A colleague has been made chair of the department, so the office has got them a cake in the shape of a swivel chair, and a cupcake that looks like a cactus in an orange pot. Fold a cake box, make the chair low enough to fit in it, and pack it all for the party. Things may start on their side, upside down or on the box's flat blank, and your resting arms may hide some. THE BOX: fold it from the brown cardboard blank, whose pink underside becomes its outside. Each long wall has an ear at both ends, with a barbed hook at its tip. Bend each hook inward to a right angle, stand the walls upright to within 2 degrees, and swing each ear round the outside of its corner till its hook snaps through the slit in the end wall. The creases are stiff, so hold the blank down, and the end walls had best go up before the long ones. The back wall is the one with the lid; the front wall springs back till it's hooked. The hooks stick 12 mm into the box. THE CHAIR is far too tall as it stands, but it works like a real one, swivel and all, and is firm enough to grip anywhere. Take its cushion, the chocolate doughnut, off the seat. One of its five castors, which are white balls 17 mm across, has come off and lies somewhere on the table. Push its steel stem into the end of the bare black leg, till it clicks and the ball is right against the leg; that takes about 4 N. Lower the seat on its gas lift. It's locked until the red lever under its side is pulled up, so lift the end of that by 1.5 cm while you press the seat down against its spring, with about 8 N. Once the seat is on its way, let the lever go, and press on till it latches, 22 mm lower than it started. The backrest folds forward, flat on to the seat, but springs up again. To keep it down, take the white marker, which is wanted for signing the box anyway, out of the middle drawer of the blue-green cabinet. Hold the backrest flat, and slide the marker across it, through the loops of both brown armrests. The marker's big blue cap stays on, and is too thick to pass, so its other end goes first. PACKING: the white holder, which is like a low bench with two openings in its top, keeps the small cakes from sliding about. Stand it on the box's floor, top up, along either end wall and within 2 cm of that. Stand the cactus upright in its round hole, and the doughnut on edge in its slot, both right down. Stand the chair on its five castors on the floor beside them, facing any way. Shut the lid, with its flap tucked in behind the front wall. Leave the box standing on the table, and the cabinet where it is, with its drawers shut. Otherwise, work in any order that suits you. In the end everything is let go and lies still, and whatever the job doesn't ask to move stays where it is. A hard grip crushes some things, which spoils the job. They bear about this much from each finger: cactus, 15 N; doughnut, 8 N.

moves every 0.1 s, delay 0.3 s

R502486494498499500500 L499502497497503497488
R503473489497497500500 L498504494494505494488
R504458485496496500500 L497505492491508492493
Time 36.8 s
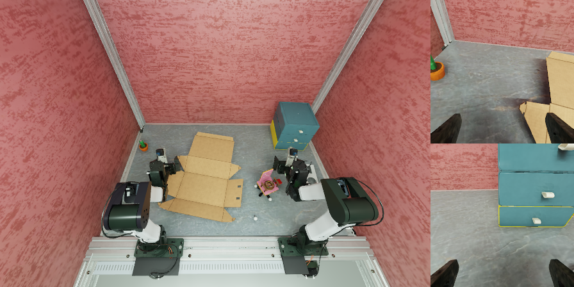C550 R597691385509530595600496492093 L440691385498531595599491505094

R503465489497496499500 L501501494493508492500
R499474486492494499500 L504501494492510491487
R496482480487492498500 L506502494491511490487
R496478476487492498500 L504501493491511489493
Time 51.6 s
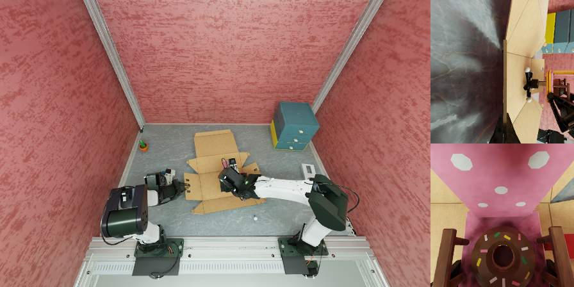C550 R522697356489577563598499518080 L470707352575546546547412511002

R498486509507503502490 L499502502
R497486509507503502490 L499502502
R497486509507503502490 L500502502
R497486509507503502490 L499502502
R498486509507503502490 L499502502
R497486509507503502490 L499502501
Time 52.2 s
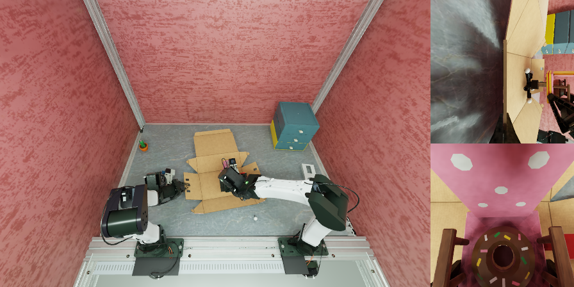C550 R522697356489577563598500518080 L469707353575546547548413510002

R498487508507503502490 L500502501
R498487508507503501490 L500502501
R498488507506503501490 L500502501
R498488507506503501490 L499502501
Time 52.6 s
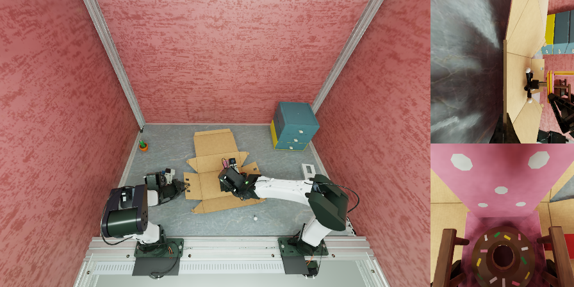C550 R522697356489576564598500517080 L469707353575546548548413510002

R498488506506503501490 L499502501
R497488506506503501490 L499502501
R497489506505502501490
R497489506505502502490
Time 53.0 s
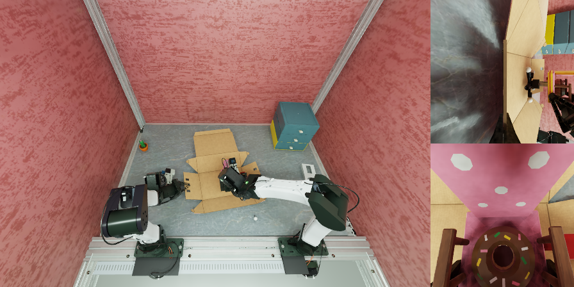C550 R522696357489575565599500517080 L469707353575546548548413510002

R498489507505502502490
R498489506505502502490
R498489506505502502490
R498489506505502501490
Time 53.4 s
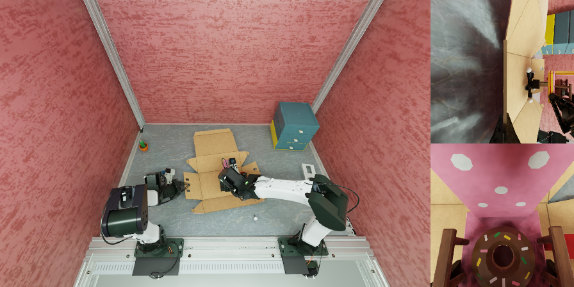C550 R522696357489575565599499517080 L469707353575546548548413510002

R498489506505502501490
R498489506505502501490
R498489506505502501490
R497493506505502501490 L500500500499500500514
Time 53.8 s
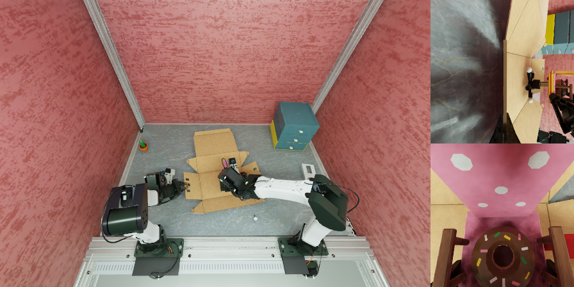C550 R522696357489575565599499517080 L469707353575546548548413509002

R497497505505502502490 L500500500499500500509
R496502504504502502490 L500500500499500500517
R497507502503502501490 L500499501500500500509
R498511500 L493495497500500500506
R500511499 L487492493
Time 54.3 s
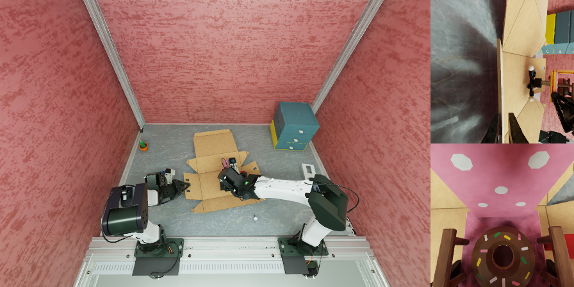C550 R522696358489573567599500516080 L469707353575546547548413510014

R500508500 L484489491
R500504501 L492488491
R500502501 L496489490500503498500
R501502501 L498491489499503498500
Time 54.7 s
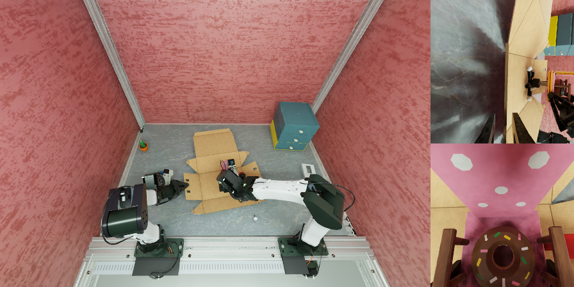C550 R521699357490573567599499516080 L466707353573548548549413512021

R501502500 L496489491500502497500
R502502500 L496489492501502498500
R502502500 L497489492501502497500
R502502500 L497489492501502497500
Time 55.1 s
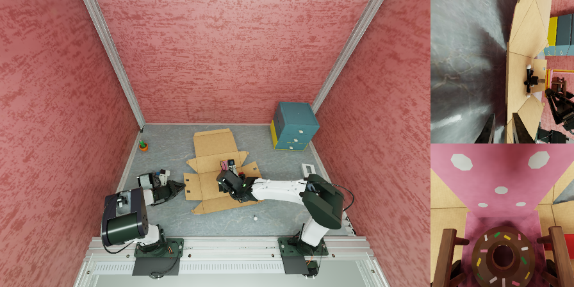C550 R521699358489573568599500515080 L463706351573549548549414512021

R502502500 L497488493501502497500
R502502500 L500489495501502498500
R502502500 L502490496501502498500
R501502500 L503492497501502497500
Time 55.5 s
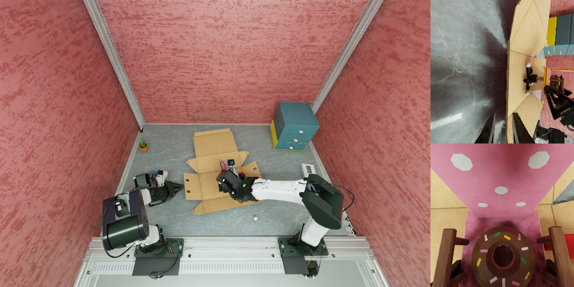C550 R521699358489572568599500515080 L461704349573549548549414512021

R501501500 L503492498501501497500
L502492499502501497500
L502492499501500497500
L502493499501500497500
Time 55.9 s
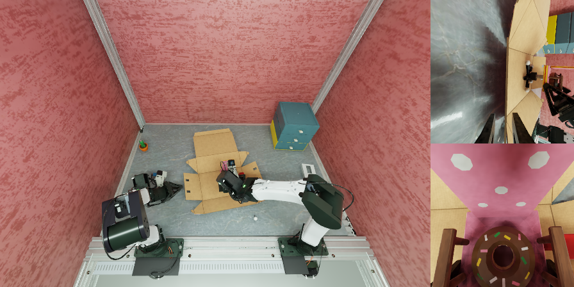C550 R521699358490572569599500515080 L460704348573549547550414512021

L503493499501500497500
L502493499501500497500
L502493499501500497500
L503493499501500497500
L503493499501500497500
L502493499501500497500
L502493499501500497500
L503493499501500497500
L503493499501500497500
L503493499501500497500
L502493499
L502493499501500497500
L502494499
L502495499
L502496499
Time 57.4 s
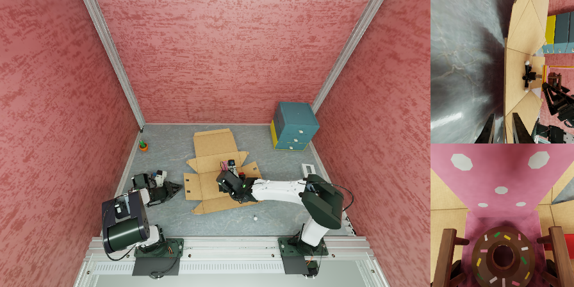C550 R521699358490572569599500514080 L460703348574548547550414511021

L502496499
L502496499
L502496499
R500501500499500500514 L504487499502504501500
L506479499503507504500
R500501500499499500511 L506472499505509507500
R500502499 L507472498505511508500
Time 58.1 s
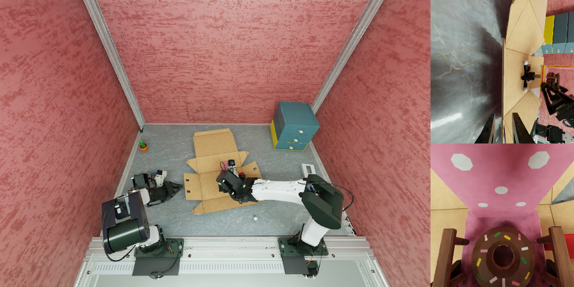C550 R521699358490572569599500514081 L460703348574548547549413511021

R501494489 L514479496504513511507
R503486480 L522485495504515514507
R505478472 L528488497505516517510
R507472468 L527489500507516519506
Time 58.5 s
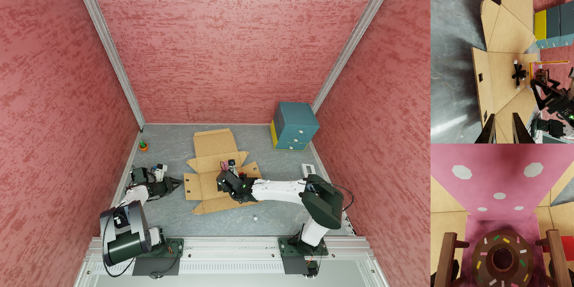C550 R521698358490570570599500513093 L462693350575548545554416499023

R516480474498494500495 L525489504508515520509
R524489481499489500495 L524489505509515520506
R531500486500483501490 L519492505509512518506
R527504489500476502493 L513496505507509516500
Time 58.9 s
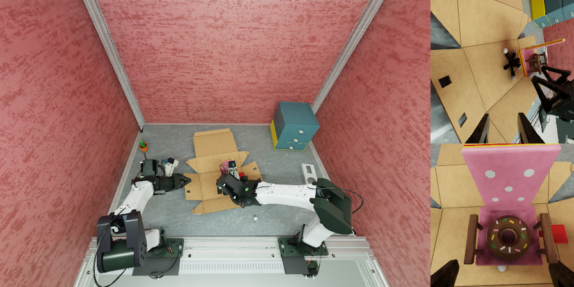C550 R520691352487569571599502516092 L472687349577555534562424482034

R520503492501472505490 L509499504506507515505
R512501492502468506493 L509499505506507514500
R506499492503465507490 L515499506507510516506
R503499493504463507494 L520499507508513518500
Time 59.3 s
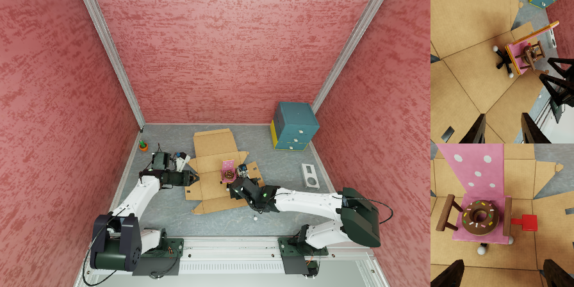C550 R533691348481568571597501526080 L480683350573562528568435465042

R500498494504462508492 L523500508510514520505
R497498493505461508494 L522501509511515521500
R494497492505460508492 L521504509511514521500
R492496491506460509495 L520506510512515522500
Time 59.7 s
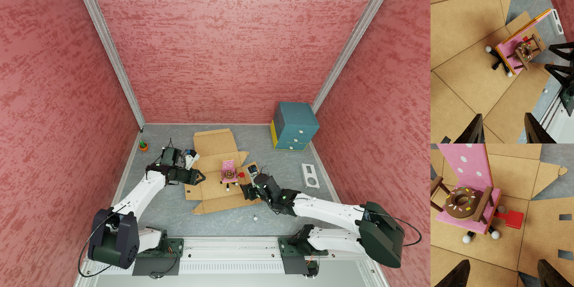C550 R542693349463565566589504546068 L488681350569569523569447451049

R492495492506459509493 L520507510512515522505
R492497492506459509495 L520507510512515522505
R491499493505459509494 L520506510513516522505
R489493495506459511500 L520506510513516522500
